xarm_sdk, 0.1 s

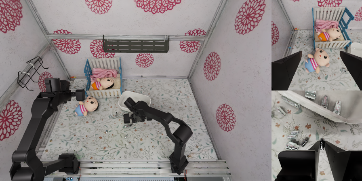R 281 -78 52, 21 3 -98, 12 -99 0, 9. L 348 303 287, 77 -1 -63, -1 -100 1, 86. Camera -126 -65 881, 63 0 -77, -1 -100 0
right.set_servo_cartesian([280.8, -78.1, 52.1, -180.0, -12.3, 7.0])
right.set_gripper_position(86)
left.set_servo_cartesian([348.2, 302.7, 287.5, 179.1, -50.7, 0.2])
left.set_gripper_position(850)

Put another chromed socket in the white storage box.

right.set_servo_cartesian([282.9, -77.9, 55.0, -179.8, -12.1, 6.4])
right.set_gripper_position(0)
left.set_servo_cartesian([348.2, 302.5, 287.7, 179.2, -50.8, 0.0])
